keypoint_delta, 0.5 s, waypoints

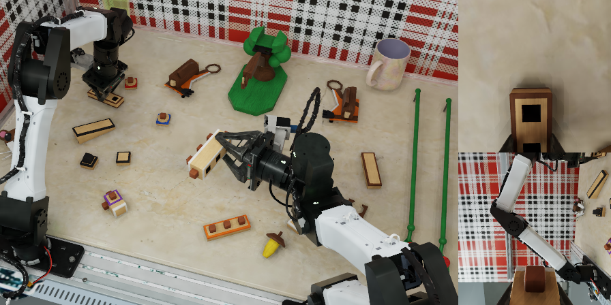R -9 714 614, -85 0 52, -1 100 -1, 31. L -317 932 971, -21 97 9, 49 2 87, 30. Camera 952, 0 77 64, 100 0 0

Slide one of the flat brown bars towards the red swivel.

R500500501498531497498469498 L496500497480498478511500530
